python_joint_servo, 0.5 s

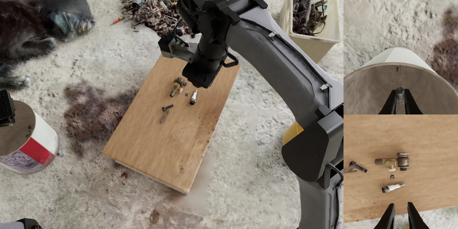R joints 33 122 126 -83 0 -27, 375 -64 186, 14 11 -98, 86 -50 6, 20. L joints 19 87 70 -61 1 -3, 289 414 138, 19 6 -98, 38 -92 1, 13. Camera 2 -3 723, 46 1 -89, 0 -100 -1
right.servo_j([0.574, 2.135, 2.208, -1.453, -0.007, -0.478])
right.gripper.move(0.020)
left.servo_j([0.331, 1.517, 1.221, -1.066, 0.013, -0.060])
left.gripper.move(0.013)

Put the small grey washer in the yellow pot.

right.servo_j([0.597, 2.224, 2.269, -1.492, -0.014, -0.482])
right.gripper.move(0.019)
left.servo_j([0.341, 1.491, 1.137, -0.926, 0.007, -0.004])
left.gripper.move(0.008)
